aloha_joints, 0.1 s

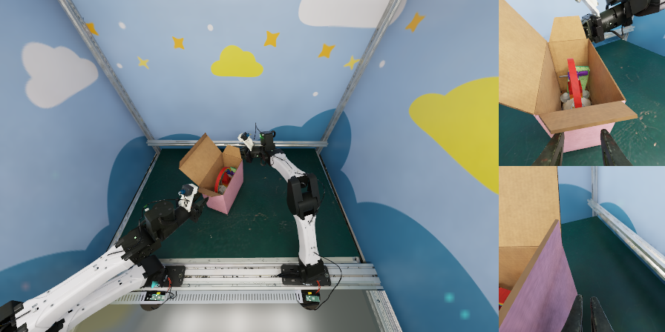R joints 18 131 111 -10 -55 -20, 526 -3 202, 24 93 -29, 96 -28 -8, 7. L joints -42 43 31 -7 -10 -3, 249 125 227, 82 -48 -31, -51 -86 -1, 35. Camera -52 -56 800, 63 -2 -78, -1 -100 2
[-0.736, 0.753, 0.546, -0.117, -0.178, -0.052, 0.38, 0.310, 2.283, 1.935, -0.180, -0.958, -0.355, 0.07]

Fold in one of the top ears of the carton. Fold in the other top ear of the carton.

[-0.670, 0.953, 0.793, -0.246, -0.086, -0.035, 0.32, 0.370, 2.091, 1.827, -0.249, -0.831, -0.352, 0.07]
